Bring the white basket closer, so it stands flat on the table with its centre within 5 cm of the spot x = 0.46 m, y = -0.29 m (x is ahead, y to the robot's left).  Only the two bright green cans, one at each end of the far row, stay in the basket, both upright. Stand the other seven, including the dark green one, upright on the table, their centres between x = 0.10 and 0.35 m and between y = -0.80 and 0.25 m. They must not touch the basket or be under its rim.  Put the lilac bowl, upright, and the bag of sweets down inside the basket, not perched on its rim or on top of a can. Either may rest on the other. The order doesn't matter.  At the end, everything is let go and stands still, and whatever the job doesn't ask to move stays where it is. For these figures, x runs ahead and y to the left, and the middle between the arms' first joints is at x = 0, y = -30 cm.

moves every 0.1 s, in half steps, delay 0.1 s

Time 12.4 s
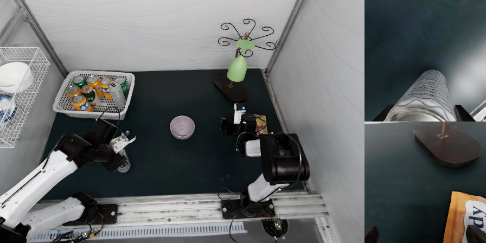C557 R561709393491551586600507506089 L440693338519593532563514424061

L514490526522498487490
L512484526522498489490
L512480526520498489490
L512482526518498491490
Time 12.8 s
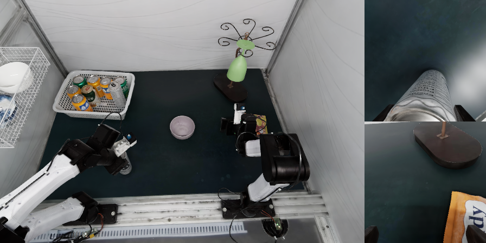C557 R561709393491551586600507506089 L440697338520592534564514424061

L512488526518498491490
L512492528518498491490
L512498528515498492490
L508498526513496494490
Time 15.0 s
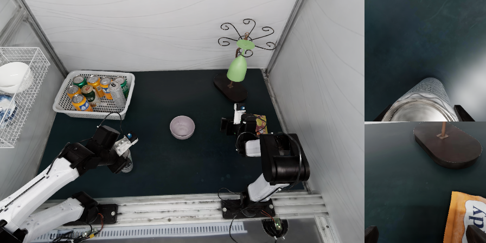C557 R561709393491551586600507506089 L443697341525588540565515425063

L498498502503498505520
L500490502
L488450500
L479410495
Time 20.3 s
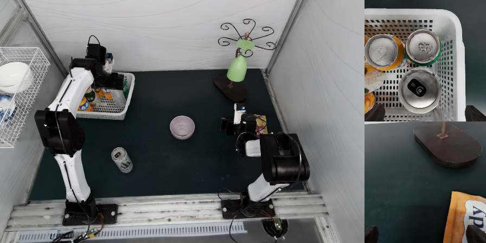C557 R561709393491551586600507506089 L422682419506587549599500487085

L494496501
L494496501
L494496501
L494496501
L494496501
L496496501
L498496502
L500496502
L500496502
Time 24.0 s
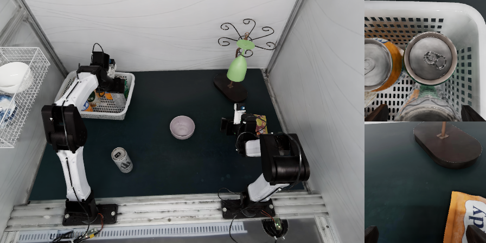C557 R561709393491551586600507506089 L420696425505587550599501489077

L502504500
hold
hold
L502502498500502500464
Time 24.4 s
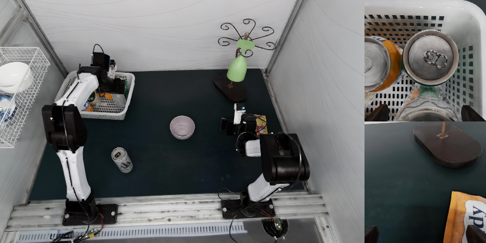C557 R561709393491551586600507506089 L420696425505587550599501489077

L502502498500502500464
L502502498500502500481
L500502498500500500485
L500502498500500500485
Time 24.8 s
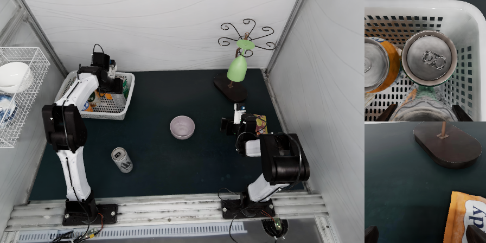C557 R561709393491551586600507506089 L420696425505587550599500489057

L500502498500500500485
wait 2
L501460496
L503416494
L509372481500498500490
L516330476508496501490
L513354480512496500490
L520358463510492500490
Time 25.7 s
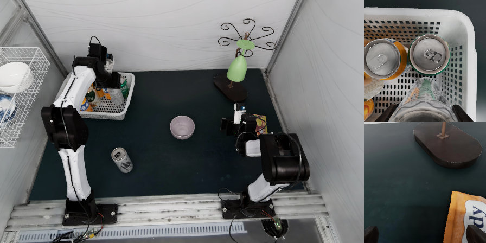C557 R561709393491551586600507506089 L420684424505588547599500490057

L529362442506492501490
L544350414506490501490
L536376435510492500490
L540394415508490499490
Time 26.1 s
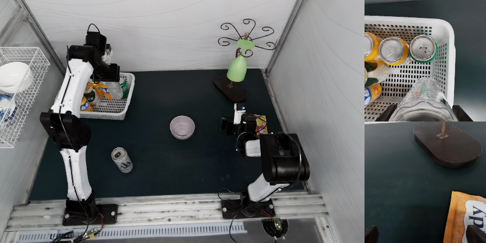C557 R561709393491551586600507506089 L426669416503588547600501492057

L535404408510488500490
L533400402518486499490
L536402398523488497490
L527410429525488498490
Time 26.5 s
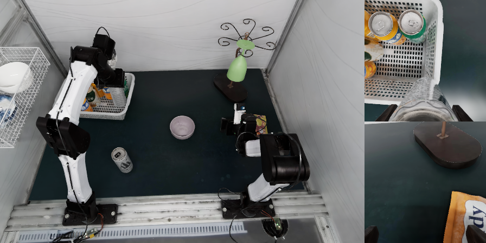C557 R561709393491551586600507506089 L431666404500591542600502494057

L527420445527488496490
L526434447525486498490
L531444430521486497490
L527438443523490497490
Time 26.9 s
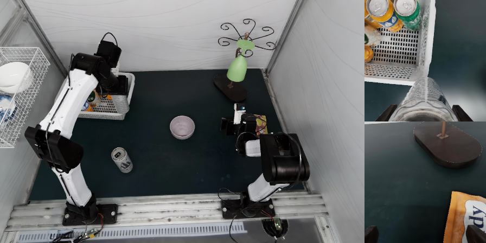C557 R561709393491551586600507506089 L437664392498590543600503497057

L527436443525488496490
L523440441525486496490
L525452429523486495490
L521450443523488495490
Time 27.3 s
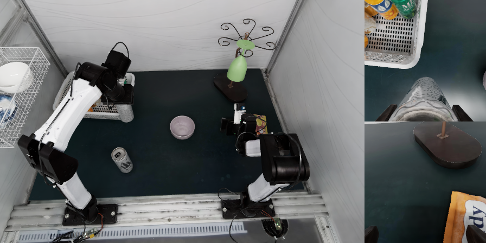C557 R561709393491551586600507506089 L444664380497590544600504499057

L520458447523486495490
L518466446525484496490
L520478436523484497490
L516470450521486495490
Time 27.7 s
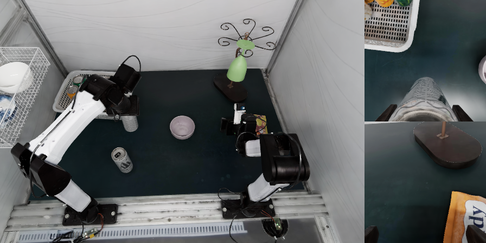C557 R561709393491551586600507506089 L450667369495589544600506500057

L515472458523484493490
L513482457523482493490
L515498446521482495490
L513488457521486493490
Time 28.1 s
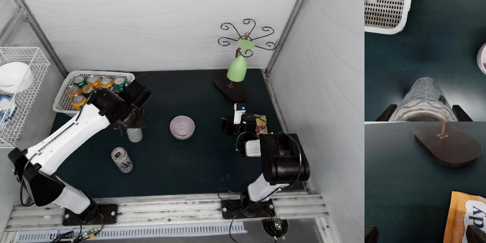C557 R561709393491551586600507506089 L454671360493589545600507503057

L516488462522486491490
L516488464524484492490
L517498454523484493490
L514490464521486493490
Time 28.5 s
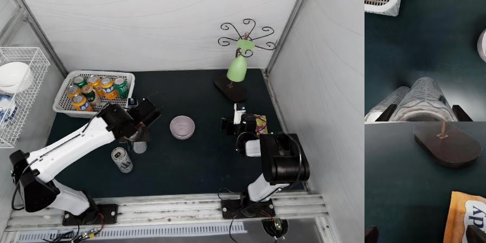C557 R561709393491551586600507506089 L459678351492588546600506505057

L511494465519484493490
L511494465522484491490
L515504456521484493490
L512496463519488495490
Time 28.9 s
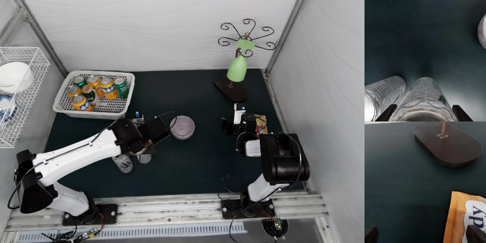C557 R561709393491551586600507506089 L463685342491588547599506508057

L508500475519486493490
L504506486519484495490
L502514486519486497490
L504510488516490499490
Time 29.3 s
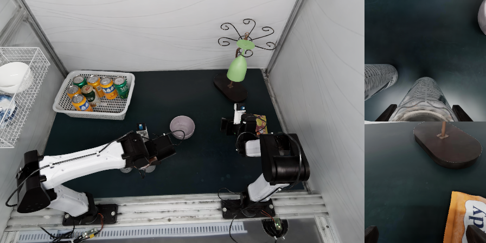C557 R561709393491551586600507506089 L466690337491587549599504511057

L502508498516492499490
L499502508516492499490
L496498514516494499490
L494494511516496500490
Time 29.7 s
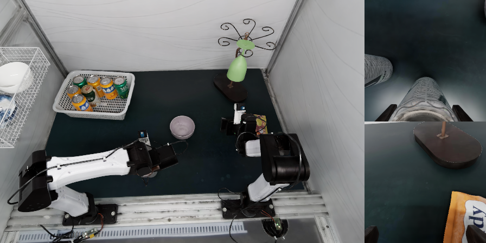C557 R561709393491551586600507506089 L467696334491587549599502514057

L496490512514498500490
L496490512514498502490
L496492512514498502490
L494496511514498504490
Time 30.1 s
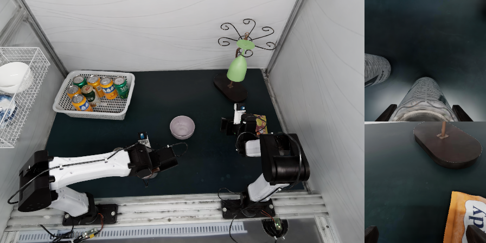C557 R561709393491551586600507506089 L467697334491586550599502514057

L492496511512498504490
L492496511512498502490
L492496511510498502490
L495496509510498502490
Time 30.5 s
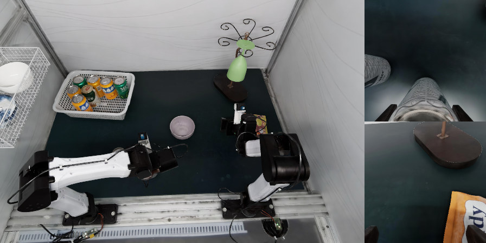C557 R561709393491551586600507506089 L467697334491586551599502514057

L495496509510498504490
L496496510510498504490
L495496509510498504490
L495496509510498504490
L495496509508498503490
L495496509508498503490
L495496507508498503490
L497496508508498503490
L497496508508498503490
L497496506508498503530
L498498502508498503530
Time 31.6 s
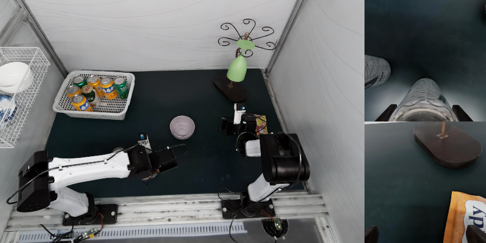C557 R562709393491551586600507506089 L467698334492585552599501514064

L496496501508498503521
L492492501507498505500
L489448490507498505500
L489406480505498507500
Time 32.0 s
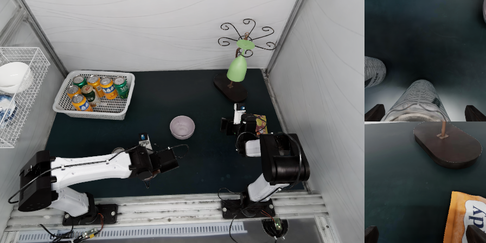C557 R562709393491551586600507506089 L468698334492585553599500515085

L457388503503498509500
L422388532500496510500
L389428550498496516500
L391452552496500516500
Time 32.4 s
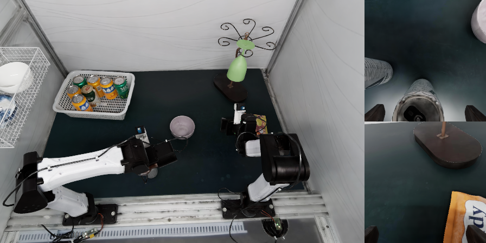C557 R562709393491551586600507506089 L465686337492584553598498517085

L410472547494506515500
L437484527494510513500
L441490527494512511500
L440490533495510509500
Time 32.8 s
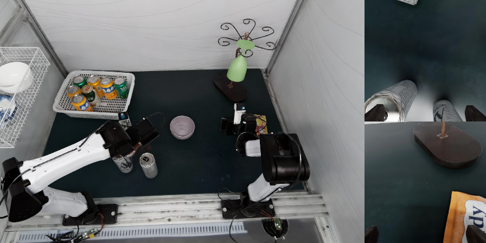C557 R562709393491551586600507506089 L451683346485585551598505521085

L432486544495508505500
L446484534495508503500
L452486533495512503500
L450486537495512503500
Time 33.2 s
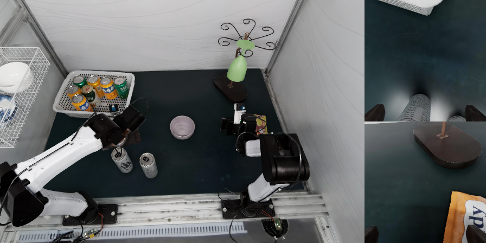C557 R562709393491551586600507506089 L440683354482586548597508522085

L442486546495510503500
L452486535497508504500
L458486538497510504500
L457486544495510503500
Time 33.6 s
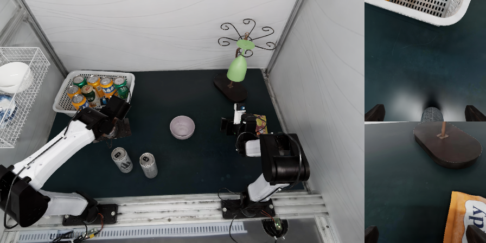C557 R562709393491551586600507506089 L431683361481587546597510522085

L447486556495508503500
L458480548500508502500
L464478549502510502500
L459478552502510502500
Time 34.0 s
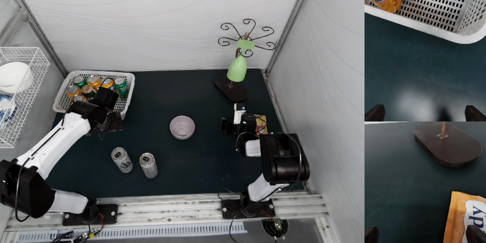C557 R562709393491551586600507506089 L422685367478588542597513523085

L450478563500508502500
L457478552502506500500
L462480551502508500500
L459482554502508502500
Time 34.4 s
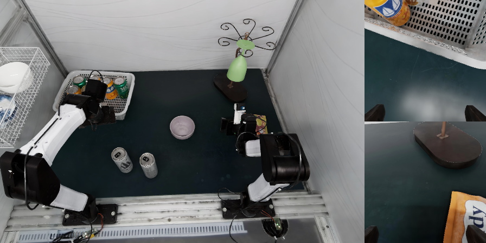C557 R562709393491551586600507506089 L412686375477589540596515522085

L449482565502506502500
L457482554
L457482552502506502500
L455482554502506502500
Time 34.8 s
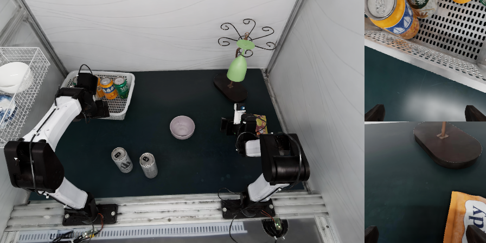C557 R562709393491551586600507506089 L404687383476589538596517522085

L445484564502506502500
L456486550
L458486550500506502500
L457484554500506502500
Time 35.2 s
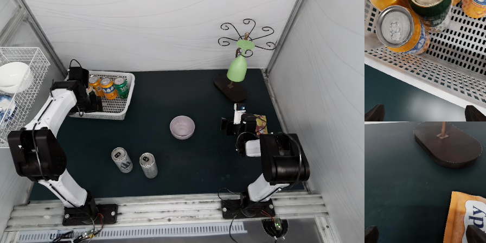C557 R562709393491551586600507506089 L395689391475590536596518522085

L452484559
L454488546500502502500
L465488533497504504500
L475484529
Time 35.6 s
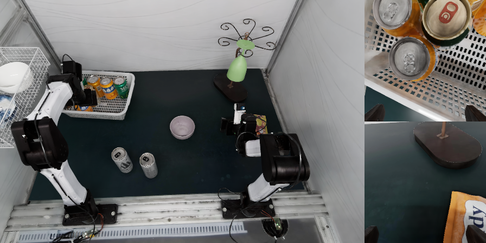C557 R562709393491551586600507506089 L387690399474589536596519522085

L480484525
L483486518
L486486514
L490486513498502500500
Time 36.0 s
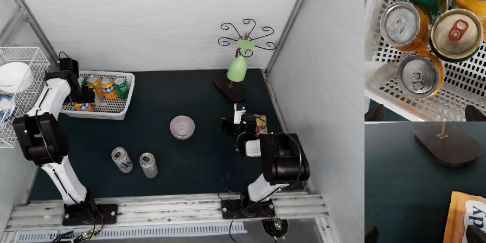C557 R562709393491551586600507506089 L383690403473589536596521521085

L490484513
L490484513
L490486511
L495486507
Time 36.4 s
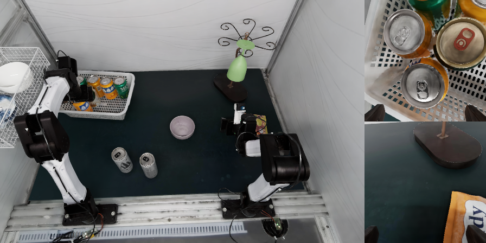C557 R562709393491551586600507506089 L381690405472589535595521521085

L499486504
L502484502
L502482502
L502486502
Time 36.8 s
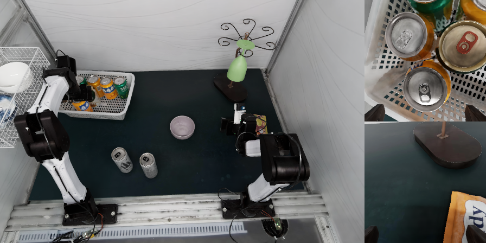C557 R562709393491551586600507506089 L381690406473589535596521520085

L502492498
L502492498
L502492500
L502492500
L502492500
L502492500
L502492500
L500492500
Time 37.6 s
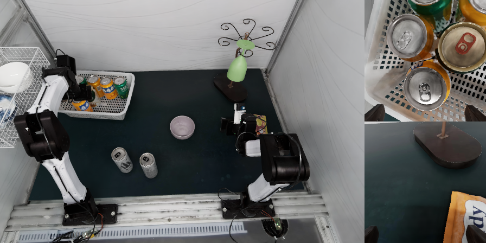C557 R562709393491551586600507506089 L381689406473590535596521520085

L500494500
hold
hold
hold
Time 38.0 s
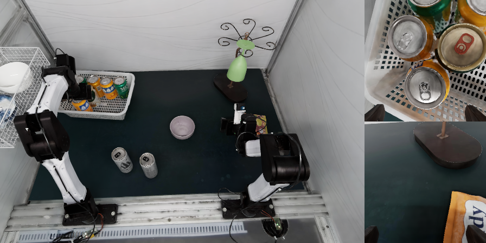C557 R562709393491551586600507506089 L381689406473590535596521520085

L497520506
L492538511
L494538511
L494548511
L494548511
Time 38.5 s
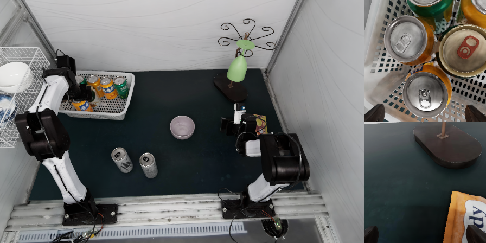C557 R562709393491551586600507506089 L380692407473590535596521520085

L494546511
L495538507
L497534508
L497528506
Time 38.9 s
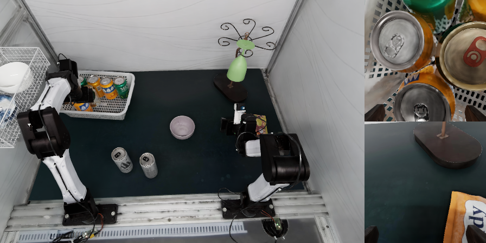C557 R562709393491551586600507506089 L379697408473590535596521520085

L497530506
L497532504
L497534504
L497534504
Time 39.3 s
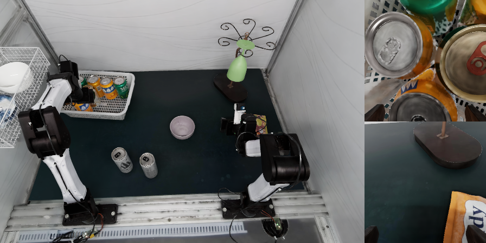C557 R562709393491551586600507506089 L379700409473590536596521520085

L500528502
L500522500
L500516498
L500514498
